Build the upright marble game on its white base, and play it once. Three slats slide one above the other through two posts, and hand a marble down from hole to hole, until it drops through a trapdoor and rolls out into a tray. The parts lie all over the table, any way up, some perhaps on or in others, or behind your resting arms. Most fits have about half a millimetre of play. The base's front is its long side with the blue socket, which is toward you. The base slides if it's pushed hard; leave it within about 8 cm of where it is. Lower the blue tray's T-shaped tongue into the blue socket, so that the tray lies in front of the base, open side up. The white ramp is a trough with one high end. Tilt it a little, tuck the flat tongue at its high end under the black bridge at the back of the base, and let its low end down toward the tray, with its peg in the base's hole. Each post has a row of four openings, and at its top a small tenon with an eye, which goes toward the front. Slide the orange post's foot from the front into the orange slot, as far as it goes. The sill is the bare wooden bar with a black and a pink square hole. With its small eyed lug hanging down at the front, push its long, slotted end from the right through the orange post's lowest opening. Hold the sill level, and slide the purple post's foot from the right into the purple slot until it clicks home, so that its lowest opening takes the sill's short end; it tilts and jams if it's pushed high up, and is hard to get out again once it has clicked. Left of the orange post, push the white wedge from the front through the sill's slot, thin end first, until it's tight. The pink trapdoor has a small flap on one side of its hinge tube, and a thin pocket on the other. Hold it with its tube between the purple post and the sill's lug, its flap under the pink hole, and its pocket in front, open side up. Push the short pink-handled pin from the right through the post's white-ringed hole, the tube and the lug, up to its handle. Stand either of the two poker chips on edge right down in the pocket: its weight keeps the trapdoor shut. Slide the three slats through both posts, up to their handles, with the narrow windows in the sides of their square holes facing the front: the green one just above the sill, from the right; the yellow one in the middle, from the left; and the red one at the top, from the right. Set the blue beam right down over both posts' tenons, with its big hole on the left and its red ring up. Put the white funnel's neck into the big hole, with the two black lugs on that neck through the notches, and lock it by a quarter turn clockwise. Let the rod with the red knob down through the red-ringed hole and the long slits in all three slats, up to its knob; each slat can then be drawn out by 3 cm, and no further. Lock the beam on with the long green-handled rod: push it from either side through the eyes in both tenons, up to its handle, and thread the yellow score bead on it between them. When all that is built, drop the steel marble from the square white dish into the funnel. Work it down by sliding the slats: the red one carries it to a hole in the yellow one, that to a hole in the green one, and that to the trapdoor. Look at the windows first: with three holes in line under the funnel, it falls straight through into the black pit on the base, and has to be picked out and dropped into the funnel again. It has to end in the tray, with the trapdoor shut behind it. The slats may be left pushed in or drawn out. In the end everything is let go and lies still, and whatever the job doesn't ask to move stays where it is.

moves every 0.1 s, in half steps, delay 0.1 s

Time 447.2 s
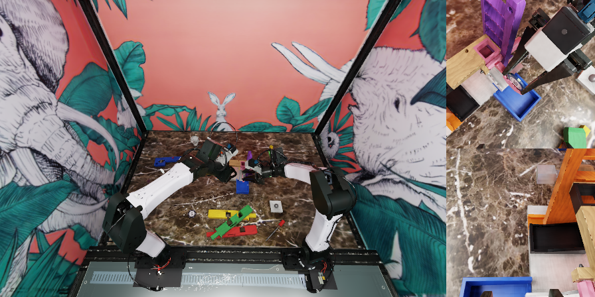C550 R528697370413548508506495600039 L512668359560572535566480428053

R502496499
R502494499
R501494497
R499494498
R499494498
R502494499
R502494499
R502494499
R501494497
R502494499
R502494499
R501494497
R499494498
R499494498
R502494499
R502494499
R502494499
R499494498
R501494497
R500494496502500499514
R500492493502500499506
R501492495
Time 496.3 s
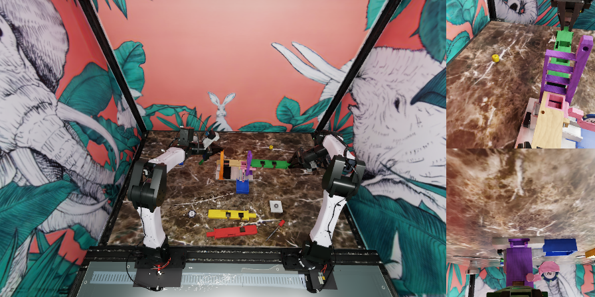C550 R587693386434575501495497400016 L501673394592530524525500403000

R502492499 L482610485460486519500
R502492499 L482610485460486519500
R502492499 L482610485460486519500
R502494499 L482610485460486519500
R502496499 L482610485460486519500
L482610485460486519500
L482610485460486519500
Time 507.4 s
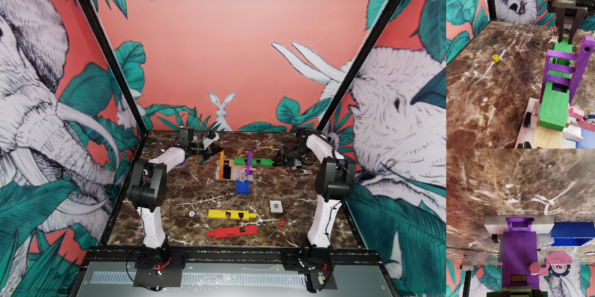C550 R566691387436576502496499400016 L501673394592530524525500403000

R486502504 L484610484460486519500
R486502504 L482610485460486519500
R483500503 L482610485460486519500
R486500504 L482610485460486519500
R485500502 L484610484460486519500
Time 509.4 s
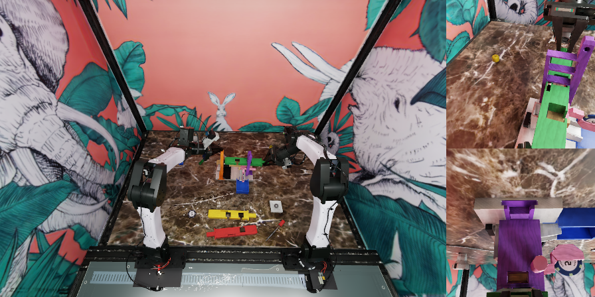C550 R554691387435576502495499400016 L501673394592530524525500403000

L484610484460486519500
L482610485460486519500
L482610485460486519500
L482610485460486519500
L482610485460486519500
R498500504 L482610485460486519500
R494500501 L482610485460486519500
R489500502 L482610485460486519500
R487500501 L482610485460486519500
R485500502 L482610485460486519500
R484500500 L482610485460486519500
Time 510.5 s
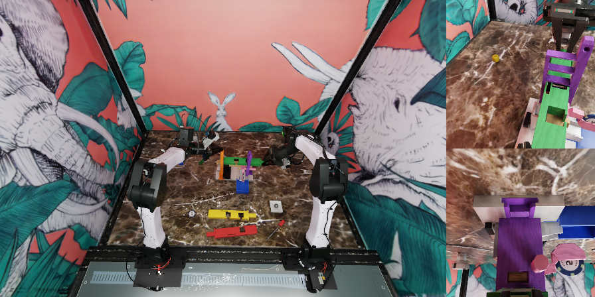C550 R553691387436576502495499400016 L501673394592530524525500403000

R487500501 L482610485460486519500
R487500501 L484610484460486519500
R485500502 L484610484460486519500
R485500502 L482610485460486519500
R480500502 L482610485460486519500
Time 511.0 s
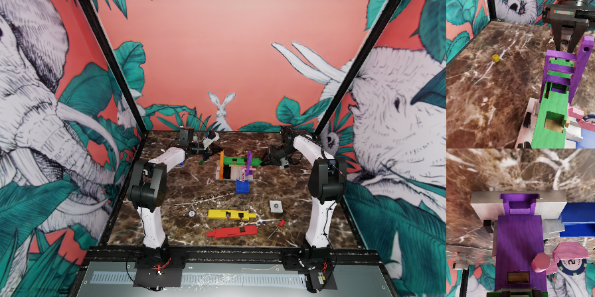C550 R550691387436577502495499400016 L501673394592530524525500403000

R478500502 L482610485460486519500
R479500500 L482610485460486519500
R479500500 L484608484460486519500
R479500500 L482610485460486519500
R482500501 L482610485460486519500
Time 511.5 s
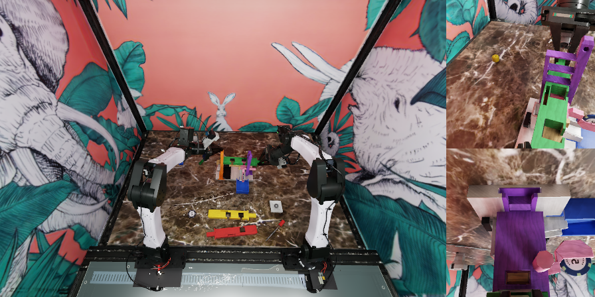C550 R547691388436577503495499400016 L501673394592530524525500403000

R479500500 L482610485460486519500
R479500500 L482610485460486519500
R480500502 L484610484460486519500
R479500500 L482610485460486519500
R478500502 L482610485460486519500
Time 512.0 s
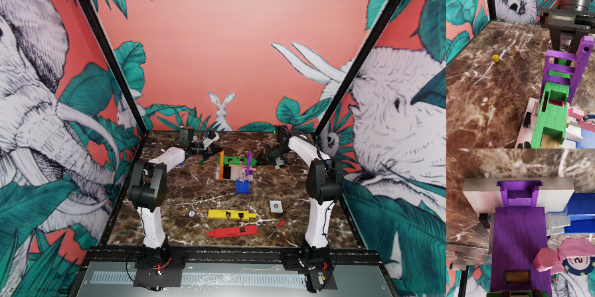C550 R545691388436577503495499400016 L501673394592530524525500403000

R480500502 L484610484460486519500
R478500502 L482610485460486519500
R476500503 L482610485460486519500
R479500503 L482610485460486519500
R483500503 L484610484460486519500
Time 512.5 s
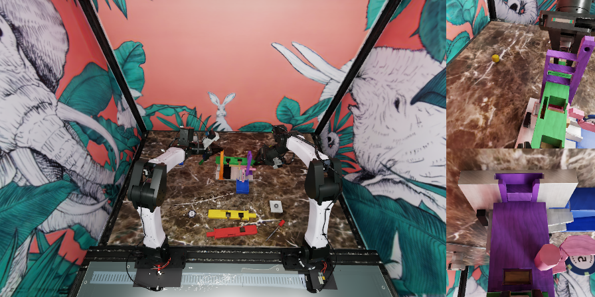C550 R542691388437577503494499400016 L501673394592530524525500403000

R488500503 L484610484460486519500
R489500502 L482610485460486519500
R489500502 L482610485460486519500
R490500503 L482610485460486519500
R492500502 L482610485460486519500
R492500502 L482610485460486519500
R492500502 L482610485460486519500
R492500502 L482610485460486519500
R492500502 L482610485460486519500
R492500502 L484610484460486519500
R492500502 L482610485460486519500
R492500502 L482610485460486519500
R492500502 L482610485460486519500
R494500501 L484610484460486519500
R496500500 L484610484460486519500
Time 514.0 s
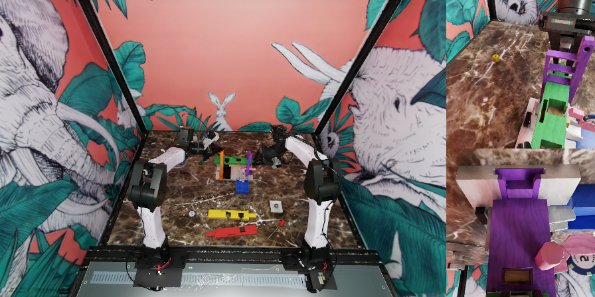C550 R541691388437577503494499400016 L501673394592530524525500403000

L484610484460486519500
L484610484460486519500
L484610484460486519500
L484610484460486519500
R498500501499500503514 L484610484460486519500
R498500501499500503512 L484610484460486519500
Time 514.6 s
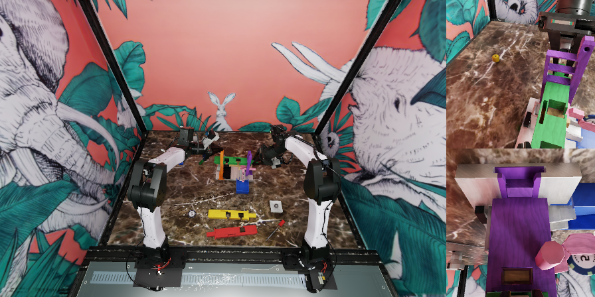C550 R540690388436577503495499400019 L501673394592530524525500403000

R504504502499500498506 L484610484460486519500
R510508501 L484610484460486519500
R508510502 L484610484460486519500
R511510503 L484610484460486519500
R509510504 L484610484460486519500
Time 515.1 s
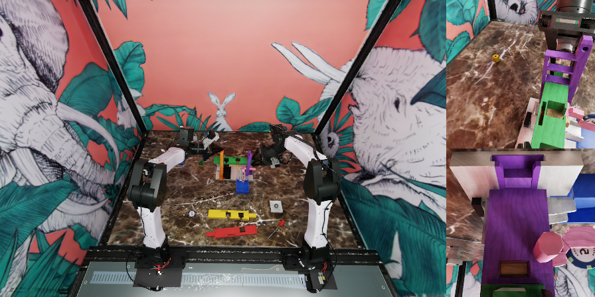C550 R539690388435576502495499400028 L501673394592530524525500403000

R509508504 L484610484460486519500
R511510503 L484610484460486519500
R511510503 L484610484460486519500
R509508504 L484610484460486519500
R509510504 L484610484460486519500
R509510504 L484610484460486519500
R511510503 L484610484460486519500
R510510501 L484610484460486519500
R509510504 L484610484460486519500
R511510503 L484608484460486519500
R509510504 L484608484460486519500
R510510501 L484610484460486519500
R511510503 L484610484460486519500
R509510504 L484610484460486519500
R508510502 L484610484460486519500
R509510504 L484610484460486519500
R511510503 L484610484460486519500
R511510503 L484610484460486519500
R509510504 L484610484460486519500
R511510503 L484610484460486519500
R511510503 L484610484460486519500
R508510502 L484610484460486519500
R509510504 L484610484460486519500
R509508504 L484610484460486519500
R526490501 L487592487467488515500
R542472501 L489572490473492513500
R557456499 L492554491480494509500
R571452495499502494500 L496536493485496506500
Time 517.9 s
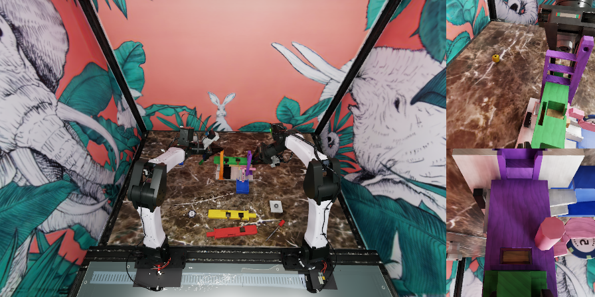C550 R539686388433574502497501400028 L501673394592530524525500403000

R573456462505490488500 L498520497493498504500
R563456430511478484500 L500504500498500501500
R548458412517468481500 L500474500
R542460410518466480500 L500446500
R539478424516470479500 L499428498
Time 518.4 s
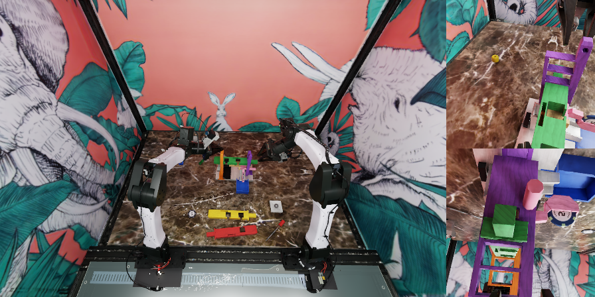C550 R545674383432573503507510401028 L501671394592530523524500403000

R534496427517466478532 L499446494
R531508426519462477532 L497468488
R527510428521456476517 L496480486
R527508431525454476500 L497478488
R525510436526454478500 L498476489
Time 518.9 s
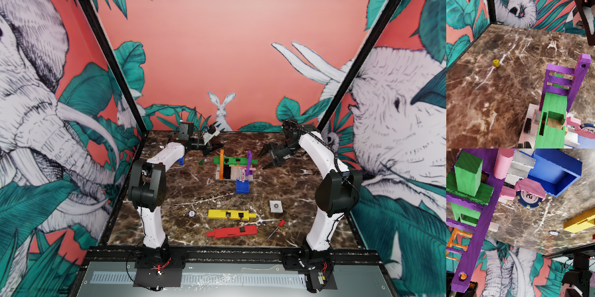C550 R545668372434575498530524408059 L501667395592531522524498403000

R525516436526454478500 L498474489
R525516439526454478500 L498474492
R524518442526452478500 L498474492
R523520445529452478500 L498474492
R524522446529452478500 L498474492
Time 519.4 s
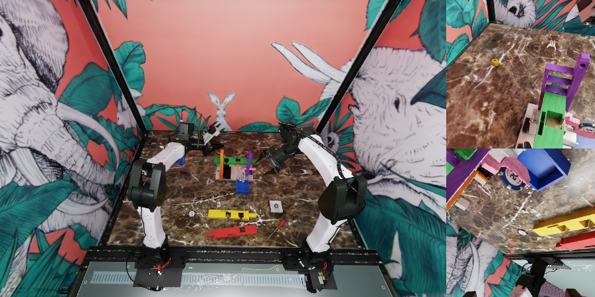C550 R542667362438578493556538427059 L501667395592531522524497403000

R522524447529452478500 L498474492
R523522452529452478500 L498474492
R521524453529452478500 L497480495
R524526454529452478500 L498492497
R524526454529452478500
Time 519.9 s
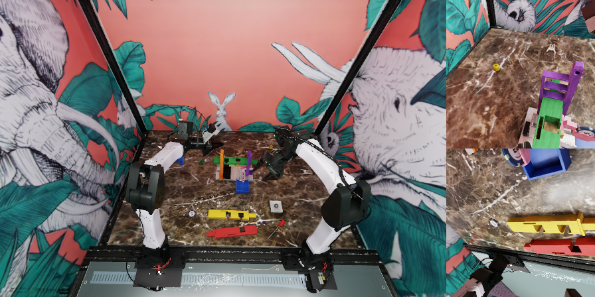C550 R539668353443581489576547455059 L501663394592530523524500403000

R524526458530452480500 L498504501
R522526459530454480500 L498506501
R523528461530454480500 L498504501
R521528465533454481500 L498504501
R521526469533452481500 L498504501
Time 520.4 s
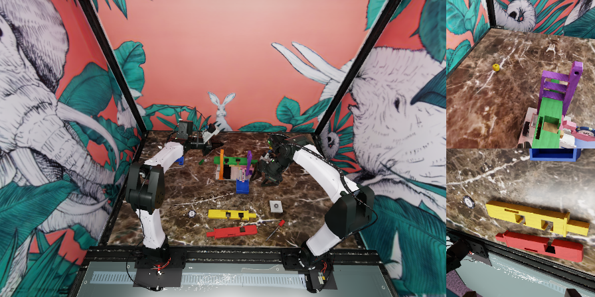C550 R537669344449585486586550488059 L501663394592530523524499403000

R521526472536452481500 L498504501
R520528474536454481500 L498504501
R520530474534454482500 L498504501
R519530477534454482500 L498504501
R518532480536454481500 L498504501
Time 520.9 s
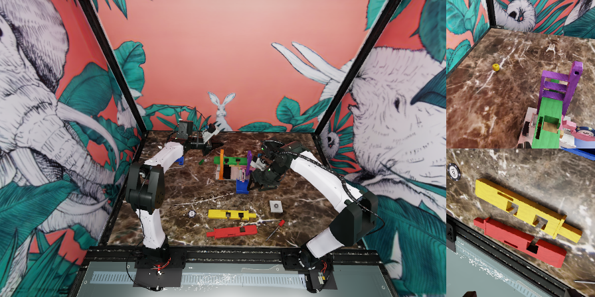C550 R534671337454588486584548524059 L501663394592531523524499403000

R518532480536454481500 L498504501
R519532484536454481500 L498504501
R518532487537454483500
R519534489537454483500 L498504501
R517536490537454483500
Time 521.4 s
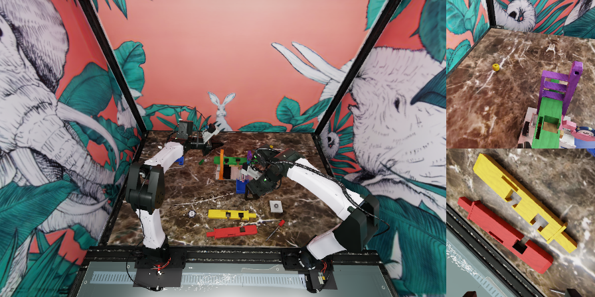C550 R531674330460591487572540557059 L501663394592531523524499403000

R515536494535454484500
R515538498536454486500
R513542502536454486500
R512544505536454486500
R508548509536454486500
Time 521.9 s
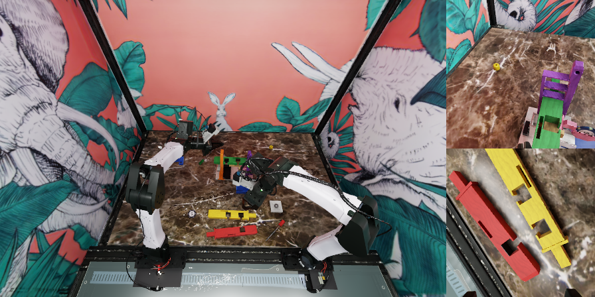C550 R527679325465593489550528582059 L501663394592531523524499403000

R506552515536454486500
R507556519533456485500
R507558524530460485500
R511556526528468484500
R519546524521480485500
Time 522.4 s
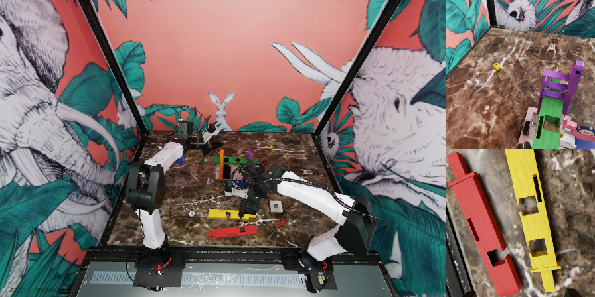C550 R523686324468594494521514597059 L501663394592531523525499403000

R520540523520484486500
R521538520517486485500
R520542518516486484500
R522544517516486484500
R522544517516486484500
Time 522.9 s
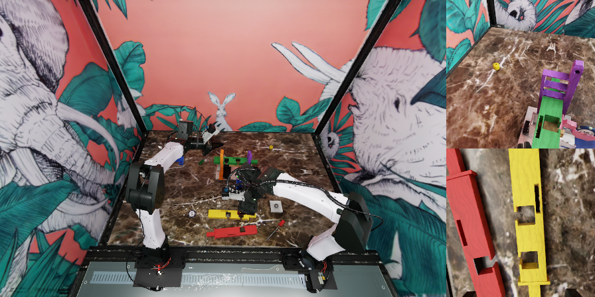C550 R521689325468595496511508599059 L501663394592531523525499403000

R524542516516488484500
R526536517514492485500
R529532518510498485500
R532528518510500485500
R533526517507502484500
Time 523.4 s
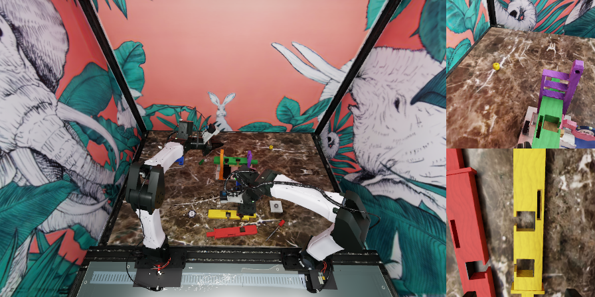C550 R520691325468595497502504600059 L501663394592531523525499403000

R532526516507504484500
R532526516507504484500
R532526516507506484500
R532526516507506484500
R532526516507506484500
R532524516507506484500
R532524516507506484500
R530522515506504487500
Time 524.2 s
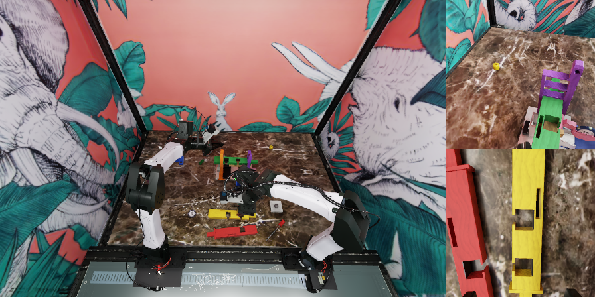C550 R520691326470595498502503600059 L501663394592531523525499403000

R529520513505504488500
R526520513505504488500
R526518513505504488500
R526518513505504488500
R526518513506504490500
R526518513506504490500
R526518513506504490500
R524516514506504490500
R524516514506504490500
